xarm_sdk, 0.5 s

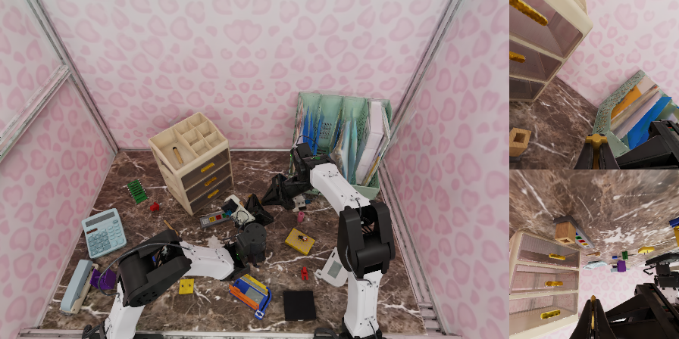R 381 -76 157, -4 74 -67, -100 -6 0, 5. L 376 -38 182, 100 5 -1, 5 -74 67, 8. Camera -103 -57 912, 63 2 -77, 1 -100 -1
right.set_servo_cartesian([381.5, -75.7, 157.2, 179.8, 48.2, -86.8])
right.set_gripper_position(44)
left.set_servo_cartesian([375.8, -37.6, 182.2, 91.2, -48.3, 91.9])
left.set_gripper_position(73)

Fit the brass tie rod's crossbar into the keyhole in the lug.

right.set_servo_cartesian([381.3, -83.6, 162.9, 179.8, 48.2, -86.8])
right.set_gripper_position(154)
left.set_servo_cartesian([375.1, -38.2, 183.4, 91.2, -48.2, 91.3])
left.set_gripper_position(0)
